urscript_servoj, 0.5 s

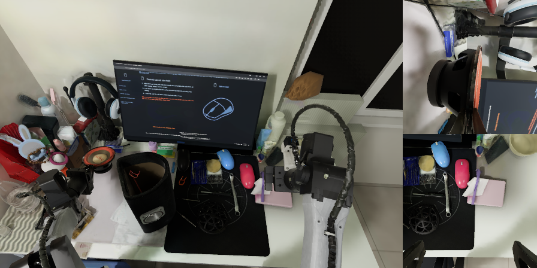R joints -13 76 98 -83 -6 -12, 276 -273 311, 50 0 -87, 1 -100 1, 93. L joints 36 77 38 13 32 -76, 362 383 168, 92 2 -38, 38 2 92, 8. Camera -52 -37 872, 66 1 -75, 5 -100 2
servoj([-0.2206, 1.3326, 1.7165, -1.4486, -0.1048, -0.2015]) # right
rq_move(0) # right
servoj([0.6256, 1.3514, 0.6578, 0.2222, 0.5557, -1.3185]) # left
rq_move(233) # left

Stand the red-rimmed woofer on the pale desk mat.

servoj([0.6393, 1.5777, 0.5276, 0.7082, 0.6115, -1.3028]) # left
rq_move(255) # left
